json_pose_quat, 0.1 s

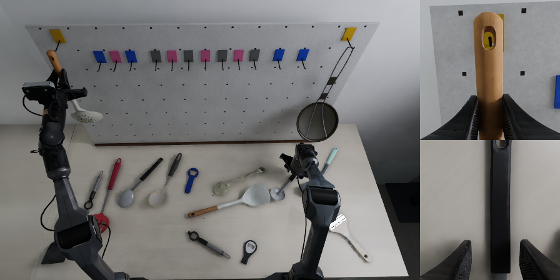R 446 -388 29, 9 -10 -99, -72 -70 0, 42. L 541 439 551, 99 7 16, 7 -100 0, 19. Camera -115 23 1181, 54 -3 -84, -4 -100 1
{"right": {"position": [0.446, -0.388, 0.029], "rotation": [0.027, 0.919, -0.387, 0.062], "gripper": 0.042}, "left": {"position": [0.541, 0.439, 0.551], "rotation": [0.026, -0.648, -0.020, -0.761], "gripper": 0.019}}

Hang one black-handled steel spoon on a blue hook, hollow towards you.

{"right": {"position": [0.446, -0.393, 0.032], "rotation": [0.029, 0.918, -0.391, 0.061], "gripper": 0.041}, "left": {"position": [0.540, 0.439, 0.551], "rotation": [0.026, -0.648, -0.021, -0.761], "gripper": 0.000}}
